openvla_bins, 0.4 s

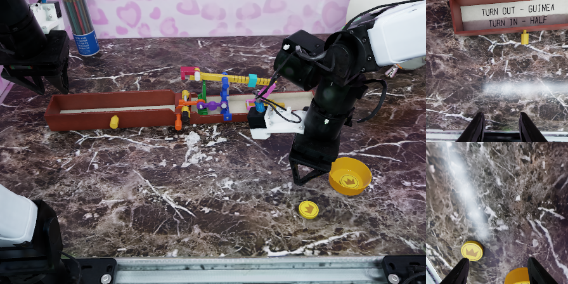R 157 42 619, -13 71 69, 32 -63 71, 58. L -264 -90 579, 2 54 84, 100 -1 -1, 37. Camera 540, -2 -70 -72

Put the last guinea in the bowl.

126 141 117 125 142 125 159 128 128 129 128 128 128 102
